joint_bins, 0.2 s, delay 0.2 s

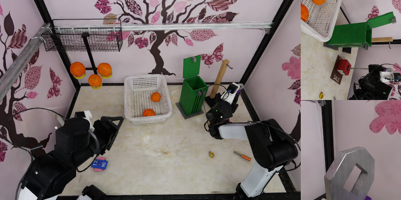R joints 16 101 44 76 64 -18, 420 -337 264, 64 -75 15, -76 -65 2, 24. L joints -32 39 68 -54 0 -78, 180 187 368, 77 -49 -41, 23 -40 89, 59. Camera -139 77 873, 65 -1 -76, -2 -100 -1

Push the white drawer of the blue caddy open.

128 127 128 127 128 128 0 128 128 128 128 128 128 163
